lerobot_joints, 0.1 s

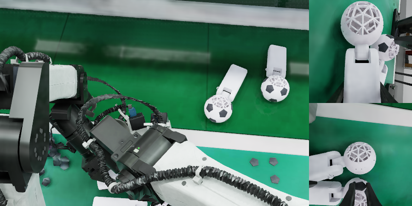R joints 55 83 55 -59 18 49, 187 -6 85, 29 -14 -95, 6 -98 16, 17. L joints 4 112 60 -74 39 76, 201 81 40, -42 -66 -62, -67 -23 70, 44. Camera -20 -5 709, 52 5 -85, 10 -100 0
{"right_j1.pos": 54.7, "right_j2.pos": 83.3, "right_j3.pos": 55.2, "right_j4.pos": -58.7, "right_j5.pos": 18.3, "right_j6.pos": 49.0, "right_grip.pos": 18, "left_j1.pos": 3.5, "left_j2.pos": 112.2, "left_j3.pos": 59.7, "left_j4.pos": -74.0, "left_j5.pos": 39.2, "left_j6.pos": 75.7, "left_grip.pos": 47}

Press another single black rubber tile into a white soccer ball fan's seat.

{"right_j1.pos": 55.6, "right_j2.pos": 83.7, "right_j3.pos": 56.3, "right_j4.pos": -57.5, "right_j5.pos": 22.6, "right_j6.pos": 53.4, "right_grip.pos": 0, "left_j1.pos": 3.4, "left_j2.pos": 112.2, "left_j3.pos": 59.7, "left_j4.pos": -73.3, "left_j5.pos": 38.7, "left_j6.pos": 75.1, "left_grip.pos": 0}
